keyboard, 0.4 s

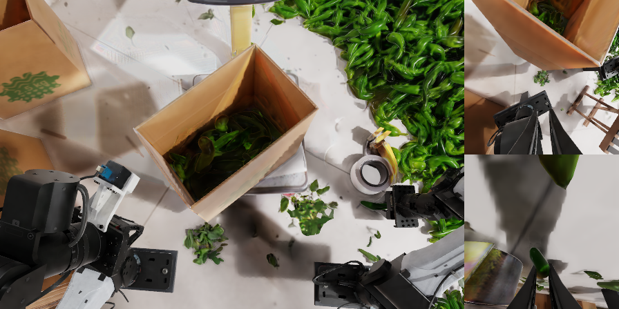R 362 889 115, -33 94 12, 0 12 -99, 19. L -187 541 35, 34 91 24, 88 -22 -43, 19. Camera 905, -4 96 29, 100 4 0

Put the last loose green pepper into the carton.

R> d2 r31 s1 x4 L> x1
